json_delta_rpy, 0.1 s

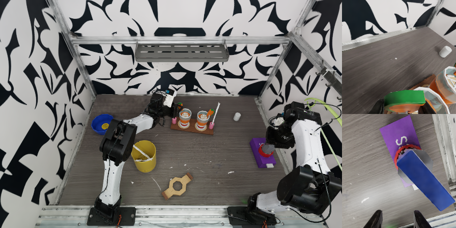R 250 -403 190, 16 -6 -98, -36 -93 0, 35. L 520 2 137, 58 -73 -37, -66 -68 31, 37. Camera -151 59 883, 64 -1 -77, -1 -100 1

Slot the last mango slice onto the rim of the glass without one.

{"left": {"position": {"x": -0.2, "y": -0.2, "z": 0.4}, "grip": 0.40}}
